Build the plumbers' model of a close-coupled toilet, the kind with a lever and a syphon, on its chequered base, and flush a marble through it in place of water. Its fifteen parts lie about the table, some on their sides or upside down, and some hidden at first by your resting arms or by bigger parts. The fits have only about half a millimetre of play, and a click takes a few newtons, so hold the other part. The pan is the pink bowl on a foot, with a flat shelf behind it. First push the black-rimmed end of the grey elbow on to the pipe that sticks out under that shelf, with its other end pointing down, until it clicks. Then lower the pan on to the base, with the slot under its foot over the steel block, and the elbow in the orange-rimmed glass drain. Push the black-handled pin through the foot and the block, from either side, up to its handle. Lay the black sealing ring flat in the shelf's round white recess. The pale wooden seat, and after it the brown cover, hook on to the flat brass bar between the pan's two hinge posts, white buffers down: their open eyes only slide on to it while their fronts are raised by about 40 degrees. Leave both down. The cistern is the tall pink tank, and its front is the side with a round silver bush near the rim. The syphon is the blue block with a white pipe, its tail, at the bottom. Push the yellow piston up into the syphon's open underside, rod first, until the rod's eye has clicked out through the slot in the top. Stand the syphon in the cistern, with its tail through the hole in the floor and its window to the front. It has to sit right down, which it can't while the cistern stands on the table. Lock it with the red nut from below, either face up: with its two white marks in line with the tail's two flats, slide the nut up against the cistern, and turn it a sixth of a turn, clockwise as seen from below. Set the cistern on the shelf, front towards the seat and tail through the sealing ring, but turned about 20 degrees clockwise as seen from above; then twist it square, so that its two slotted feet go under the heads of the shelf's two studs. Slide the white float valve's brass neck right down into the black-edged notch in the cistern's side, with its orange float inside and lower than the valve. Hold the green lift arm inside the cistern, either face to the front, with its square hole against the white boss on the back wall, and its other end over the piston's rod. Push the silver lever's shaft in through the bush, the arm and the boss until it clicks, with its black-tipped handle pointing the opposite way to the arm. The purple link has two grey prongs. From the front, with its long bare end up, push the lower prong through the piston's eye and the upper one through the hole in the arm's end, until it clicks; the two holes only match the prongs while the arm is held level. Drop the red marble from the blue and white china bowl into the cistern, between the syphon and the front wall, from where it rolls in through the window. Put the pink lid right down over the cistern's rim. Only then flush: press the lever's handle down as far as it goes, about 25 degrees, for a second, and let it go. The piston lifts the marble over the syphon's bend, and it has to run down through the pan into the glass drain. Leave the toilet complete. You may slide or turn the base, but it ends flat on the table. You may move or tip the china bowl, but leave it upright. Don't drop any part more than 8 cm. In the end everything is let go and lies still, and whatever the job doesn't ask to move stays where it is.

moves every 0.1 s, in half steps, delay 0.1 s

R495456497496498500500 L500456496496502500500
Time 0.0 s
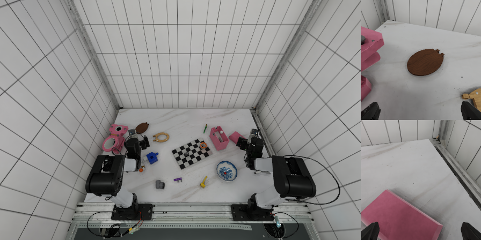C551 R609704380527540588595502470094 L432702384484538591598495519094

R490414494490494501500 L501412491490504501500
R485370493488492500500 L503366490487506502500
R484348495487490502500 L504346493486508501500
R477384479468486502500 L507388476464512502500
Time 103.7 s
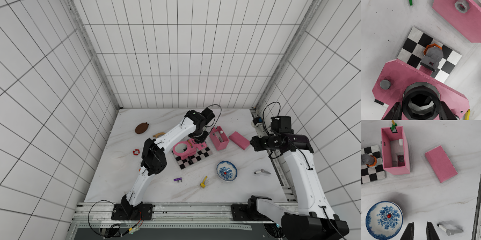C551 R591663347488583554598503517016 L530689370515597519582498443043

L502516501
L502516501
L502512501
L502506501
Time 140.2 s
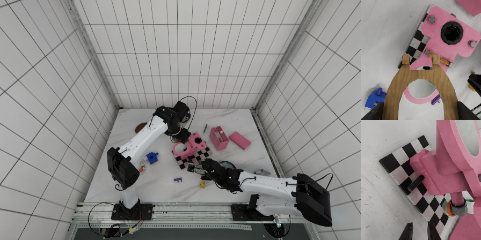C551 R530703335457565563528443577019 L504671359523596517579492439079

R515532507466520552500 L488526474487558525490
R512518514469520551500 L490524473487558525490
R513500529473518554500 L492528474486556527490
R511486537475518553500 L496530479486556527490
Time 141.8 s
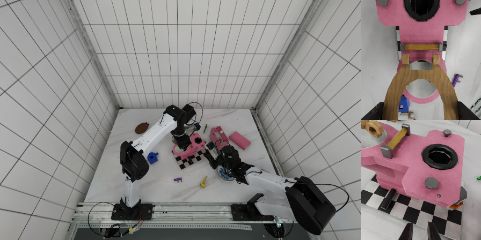C551 R538700350440550562572499570019 L505679356510600502543498410079

R499492518495502509500
R497496512496500507500
R496500507
R496502507
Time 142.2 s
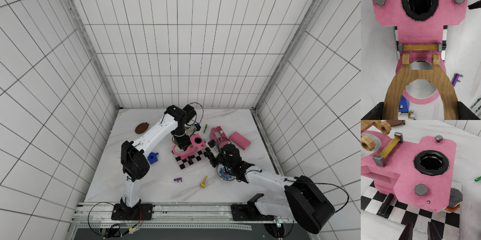C551 R538698352439548563573503569019 L505679355509600502542498409079

R496504507
R499504506
R499502506
R500498504
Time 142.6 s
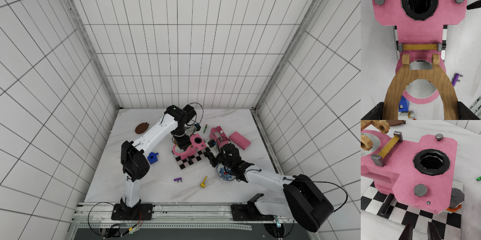C551 R538699352439549562573504569019 L505679355509600502542498409079

R498498503
hold
hold
hold
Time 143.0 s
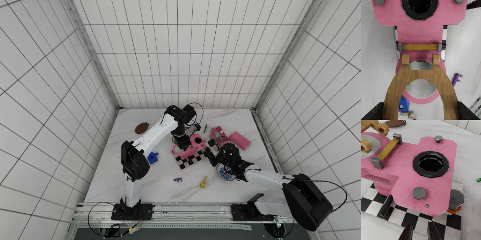C551 R538699352438548562572505569019 L505679355509600502542498409079

hold
L500502500499500502490
L499504502
L501506503
L502510501
L503512502
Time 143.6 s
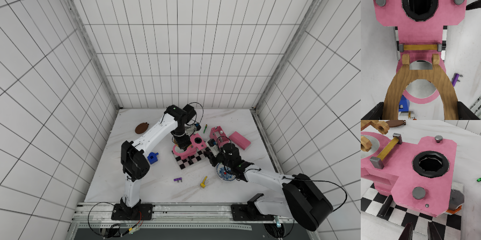C551 R538699352438548562572505569019 L505679355509600502542498409079

L503510502
L505510503
L505508503
L505508503
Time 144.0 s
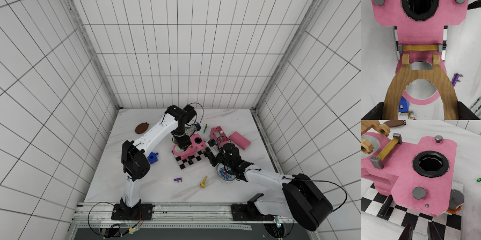C551 R538699352438548562572505569019 L505680356509600501542498409079

L507508504
L505508503
L505508503
L503506502
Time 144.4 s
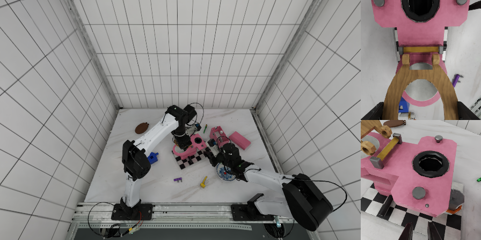C551 R538699352438548562572505569019 L506680356509600501542497409079

L504506500
L503506499
L503506499
L503504499
hold
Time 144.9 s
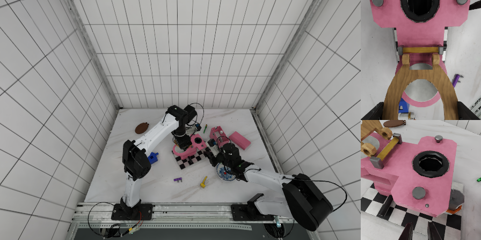C551 R538699352438548562572505569019 L506681356508600501542497409079

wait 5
L502502501
L502504501
L503504502
L503504502
L503504499
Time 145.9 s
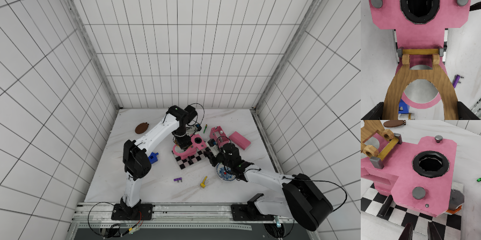C551 R538699352438548562572505569019 L506681356508600501542498409079

L503502499
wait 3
L500500500
L500496500
L499496502
L499496502
L500494500
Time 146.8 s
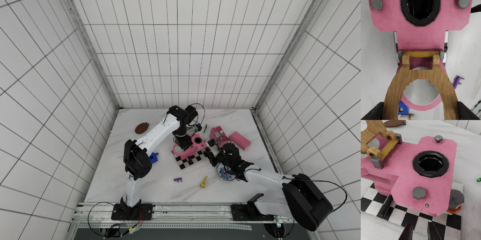C551 R538699352438548562572505569019 L507682357508600501542498409079

L502494501
L501494503
L499492502
L499492502
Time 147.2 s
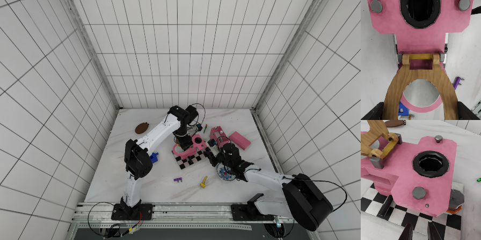C551 R538699352438548562572505569019 L507682357508600501542498409079

L497492501
L497492501
L497494501
L495496501
L493496503503498499490
L495496501
L496496500
L494498499
L494498499
L495498497
L495496497
L495496497
L495496497
L497496498
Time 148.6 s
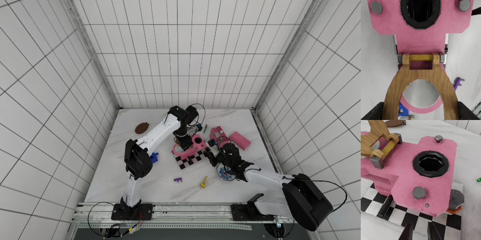C551 R538699352438548562572505569019 L508682357508600501542498409079

L497496498
L497496498
L498496499
hold
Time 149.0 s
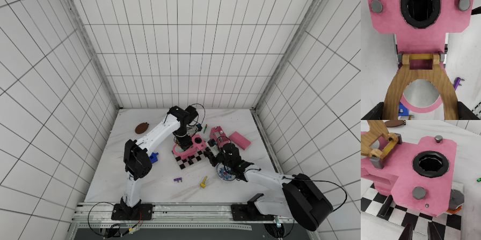C551 R538699352438548562572505569019 L507682357508600502542498409079

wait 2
L503498499
L505500499500502500490
L507502500
L506502501
L506502501
L506502501
L506502501
L505502503
L505502503
L505502503
L505502503
L505504503
L505506503
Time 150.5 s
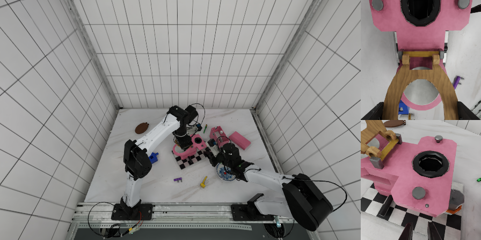C551 R538699352438548562572505569019 L507681356508600502542498409079

L505508503
L505508503
L505508503
L505506503
L503504502
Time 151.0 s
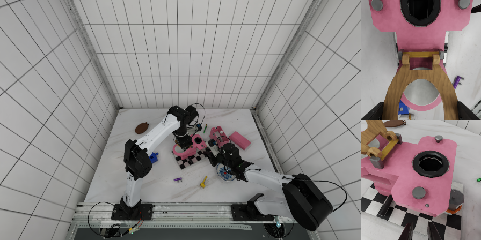C551 R538699352438548562572505569019 L507682357508600501542498409079

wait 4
L502502501
L503504502
L505506503
L505506503
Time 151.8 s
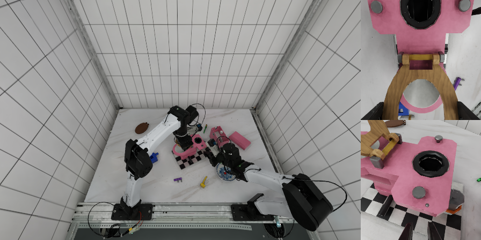C551 R538699352438548562572505569019 L508682357508600501542498409079

L506504501
L506504501
L506506501501500498490
L504506505502500497490
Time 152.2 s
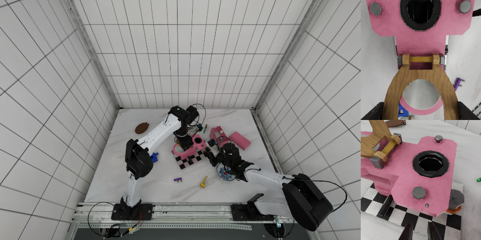C551 R538699352438548562572505569019 L508683357508600501542498409079

L501508505503498495490
L501510505505498491490
L501510505506498490490
L502512504508500486490
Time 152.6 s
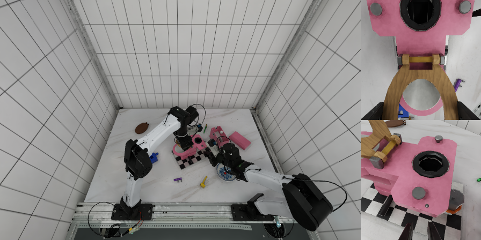C551 R538699352438548562572505569019 L508683357509600502542498409079

L502512504508500484490
L500512504509500482490
L500512504509500482490
L500512504511500478490
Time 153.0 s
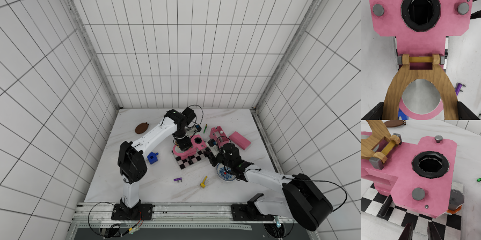C551 R538699352438548562572505569019 L508684357515599506543499409079

L498512503511500478490
L498514503513502475490
L498514503513502475490
L498514503514502473490
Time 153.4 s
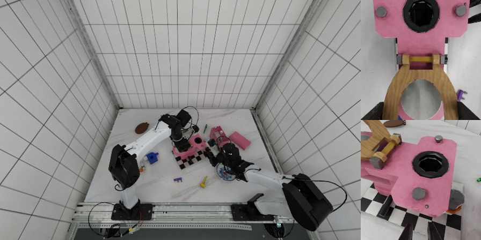C551 R538699352438548562572505569019 L507685356526596512543500410079

L498514503514502473490
L496514502515502472490
L497514501516502470490
L497514501516502470490
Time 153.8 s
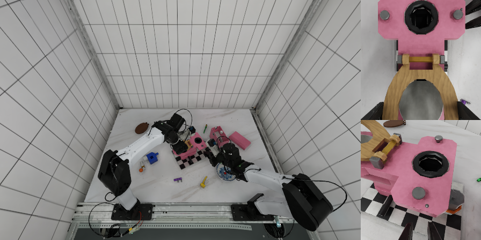C551 R538699352438548562572505569019 L507686356538591518543500410079

L497514501516502470490
L498512503516502473490
L499512502516502473490
L499510502514502476490
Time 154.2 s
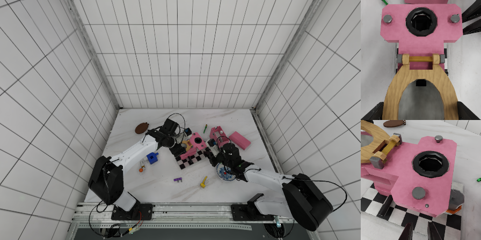C551 R538699352438548562572505569019 L507688356551582525543500410079

L499508502512502479490
L499504502508502486490
L499502502505500491490
hold
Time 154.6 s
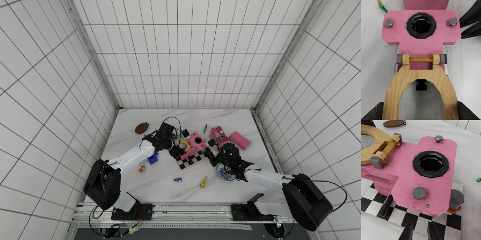C551 R538699352438548562572505569019 L507689356558576528542501409079

L496500500
L496500500
hold
hold
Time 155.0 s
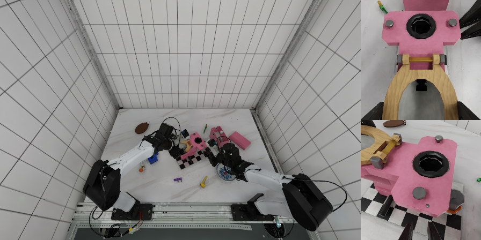C551 R538699352438548562572505569019 L507689356559575528542501409079

hold
hold
hold
L501500498500500500516
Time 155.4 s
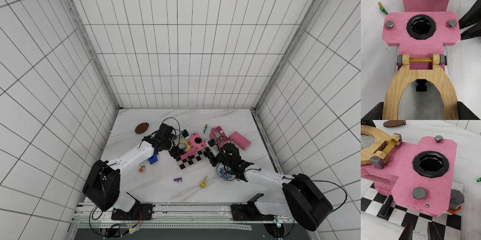C551 R538699352438548562572505569019 L507689356560575529542501409079

L504500498499502502516
L504500498500502500514
L504498498
L492482493
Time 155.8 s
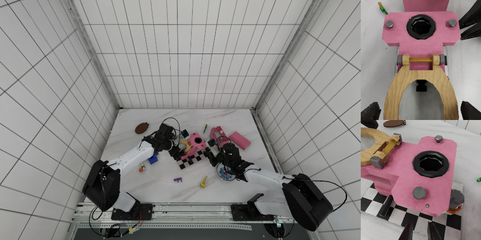C551 R538699352438548562572505569019 L507689356560575529542501409093

L482464491499500502500
L473448486
L471430483
L461430502505500496500
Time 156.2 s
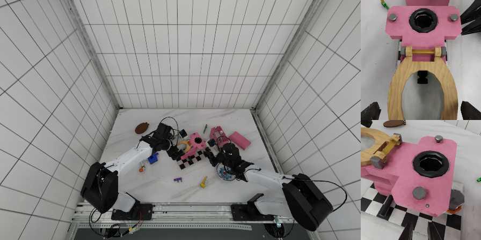C551 R538699352438548562572505569019 L503688355558576529544500410093

L449440523507498492500
L439454536505496491500
L441476539506498490500
L449490539509502489500
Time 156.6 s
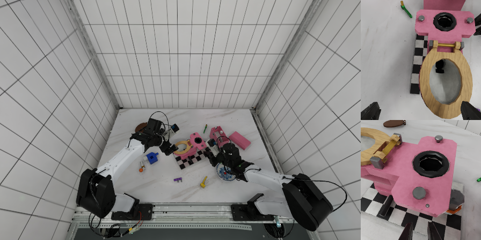C551 R538699352438548562572505569019 L493681361557574535550502414093

L452504541510502487500
L454518542510504487500
L454530542507504488500
L456532546507504488500
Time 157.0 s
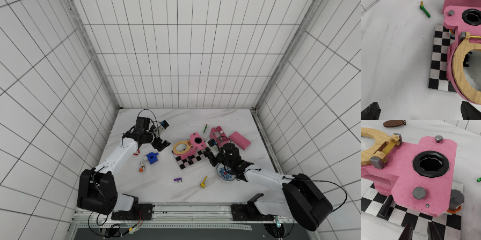C551 R538699352438548562572505569019 L481683368558570541556503417093

L479516532508506491500
L478514533509506489500
L471514536512504488500
L453524547510500487500
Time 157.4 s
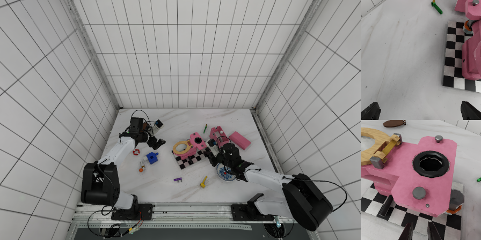C551 R538699352438548562572505569019 L473687374559567545558503419093

L471522534506502490500
L475518534508504491500
L470516538511504490500
L453524547510502487500
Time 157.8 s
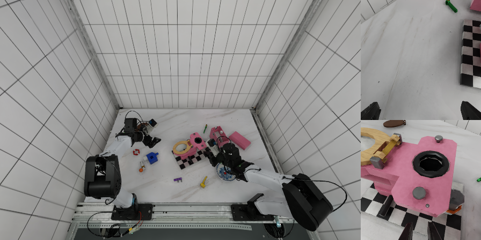C551 R538699352438548562572505569019 L465692380559564549562504422093

L469520535508502491500
L471516536509504489500
L469508544513504489500
L454516554514502488500
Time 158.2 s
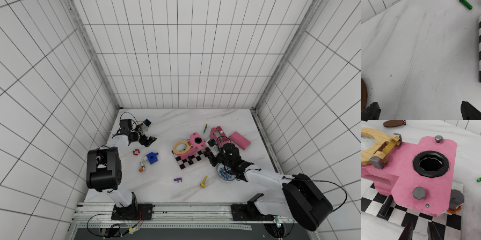C551 R538699352438548562572505569019 L457698385559562553565503424093

L466508545511502490500
L468500549515502490500
L466496552518504490500
L450506563516500489500
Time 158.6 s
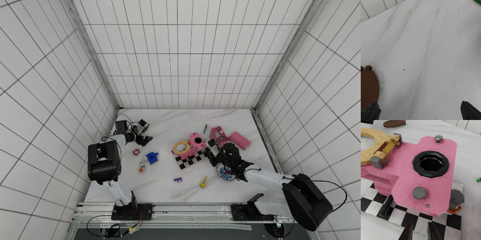C551 R538699352438548562572505569019 L449703391559558556568502427093

L440516564514498488500
L444518562514498488500
L451512559516500489500
L468502546512502491500
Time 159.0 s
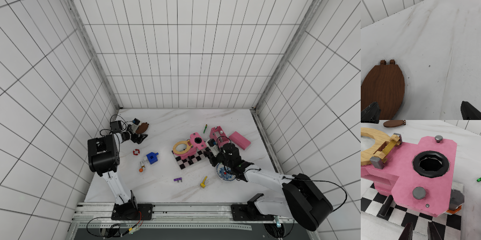C551 R538699352438548562572505569019 L438708399557554562572502431093

L475498541512502491500
L480496537511504490500
L480500537509502489500
L480504530506502490500
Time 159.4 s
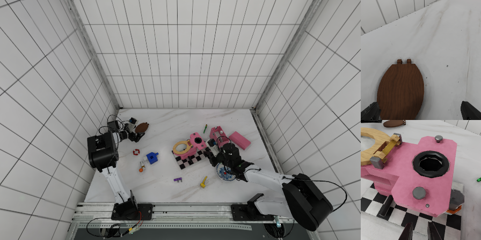C551 R538699352438548562572505569019 L432710404557550565574504433093

L486502524503502490500
L491498523505504491500
L494498522505504491500
L495500520503504490500
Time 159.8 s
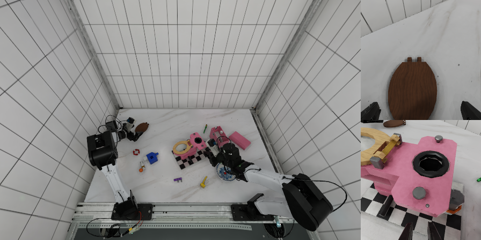C551 R538699352438548562572505569019 L428711407556548567575504434093

L493502519503502490500
L493502519502502492500
L497500517502504492500
L501496514502504492500
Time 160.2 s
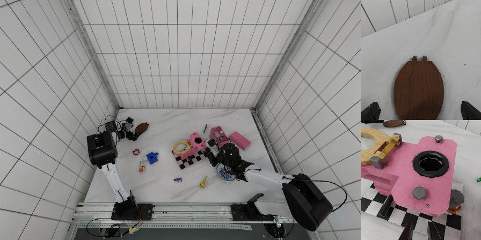C551 R538699352438548562572505569019 L426713408556547568576504435093

L504496512502504492500
L507496509501504494500
L507498509500504493500
L508498507500506493500
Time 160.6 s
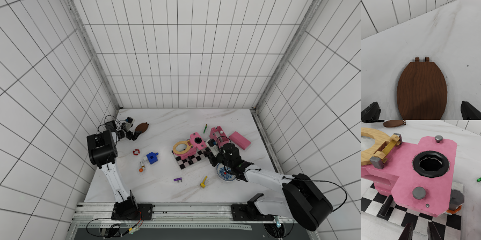C551 R538699352438548562572505569019 L426712409556546569576504435093

L506498506500504493500
L506500501499504495500
L505502499
hold
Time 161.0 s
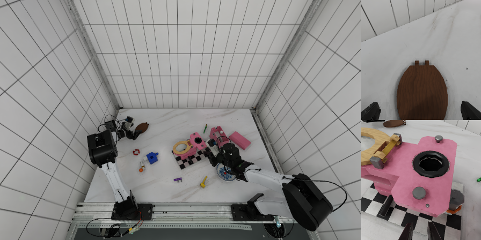C551 R538699352438548562572505569019 L426712410559544568575503434093

hold
hold
hold
hold
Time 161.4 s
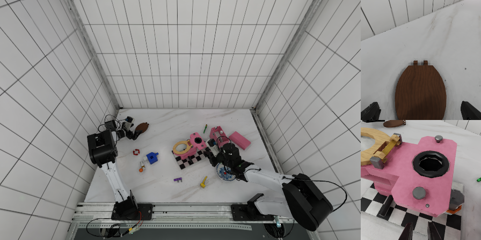C551 R538699352438548562572505569019 L427712410559544567574502433093

hold
L510512511
L518522520
L522528525
L520520521
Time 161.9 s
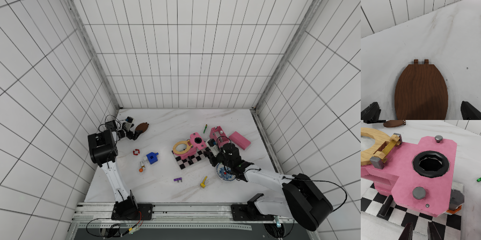C551 R538699352438548562572505569019 L427714411560544567574500433093

L515512521504498505500
L509506524506498506500
L506508525506496506500
L507512523503496507500
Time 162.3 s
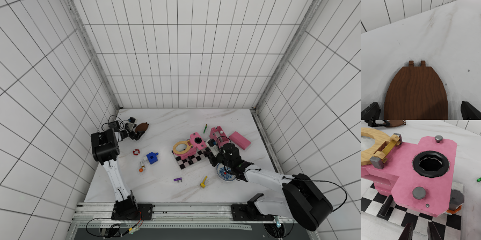C551 R538699352438548562572505569019 L430717413561544566574499432093

L507514520503496507500
L507512520503496507500
L505510522504496505500
L505508519504496505500
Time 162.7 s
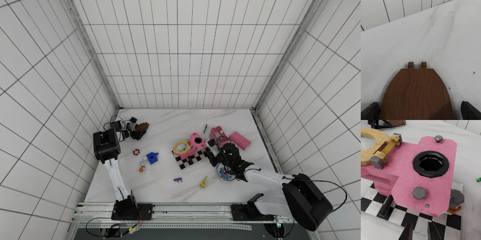C551 R538699352438548562572505569019 L431719415561544566574499432093

L502502515504496505500
L500502512503496507500
L499502509501496505500
L499500509501496505500
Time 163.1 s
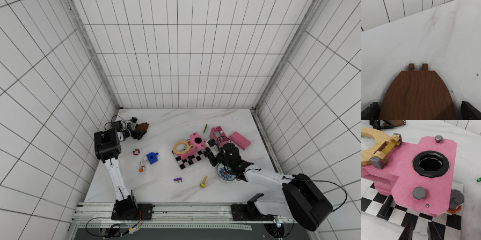C551 R538699352438548562572505569019 L432720416561543566574500433093

L499502509501496505500
L500500507
L500500504
hold
